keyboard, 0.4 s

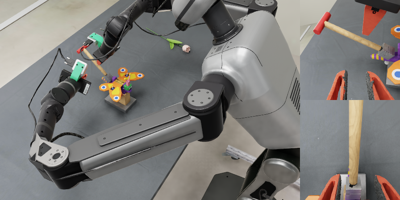R -196 777 924, -39 87 30, 57 -3 82, 33. L -258 744 804, 14 38 92, 89 35 -28, 18. Camera 983, 0 74 67, 100 0 0

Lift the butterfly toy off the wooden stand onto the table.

-
